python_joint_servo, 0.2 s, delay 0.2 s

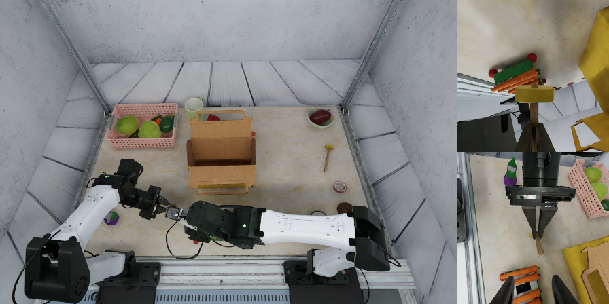R joints 79 82 64 -23 16 -10, 122 93 214, 40 65 -64, 92 -26 30, 37. L joints -6 70 43 -57 45 -74, 182 164 128, 0 -71 -70, 91 -29 30, 6. Camera -140 -36 950, 55 1 -83, 0 -100 -2
right.servo_j([1.387, 1.430, 1.116, -0.409, 0.272, -0.169])
right.gripper.move(0.037)
left.servo_j([-0.100, 1.217, 0.744, -0.987, 0.791, -1.292])
left.gripper.move(0.006)

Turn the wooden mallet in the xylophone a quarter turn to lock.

right.servo_j([1.388, 1.433, 1.121, -0.393, 0.303, -0.160])
right.gripper.move(0.036)
left.gripper.move(0.000)
